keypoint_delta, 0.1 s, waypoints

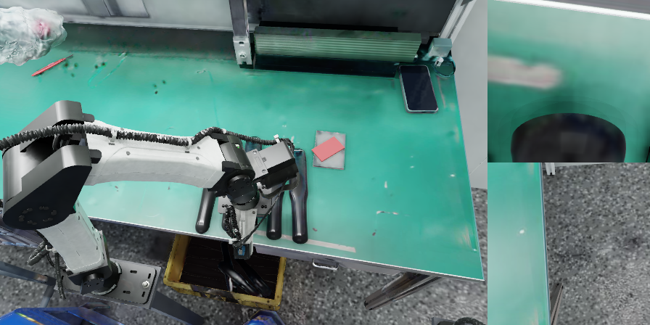R 448 417 240, 13 85 51, 97 0 -24, 94. L -50 684 289, 3 99 15, -100 2 7, 33. Camera 717, -8 86 51, 100 9 0

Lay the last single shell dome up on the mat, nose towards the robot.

R500500500496501502505500499 L503508497527498496462501500
